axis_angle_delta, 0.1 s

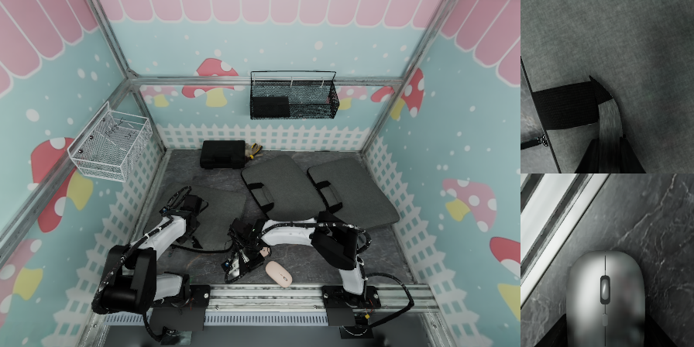R 111 82 15, -20 26 -94, 81 58 -2, 57. L 228 341 45, 24 37 -90, 84 -55 0, 17. Camera -141 42 896, 63 -2 -78, 0 -100 2

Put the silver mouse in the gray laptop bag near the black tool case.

right rotation: 0.21 -0.25 0.95 0.1; gripper: 5.3
left position: 0.0 0.0 0.8; rotation: 0.17 0.99 0.02 0.5; gripper: 1.2
